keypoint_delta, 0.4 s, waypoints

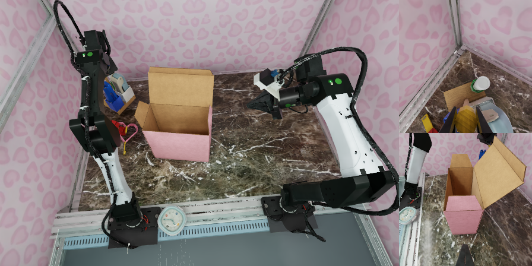R 148 527 421, -88 46 14, 16 0 99, 0. L -425 607 680, -42 71 57, 79 -2 61, 21. Camera 869, -2 85 52, 100 3 0

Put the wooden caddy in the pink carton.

R500500500500500500500500500 L515422457474467513508470539
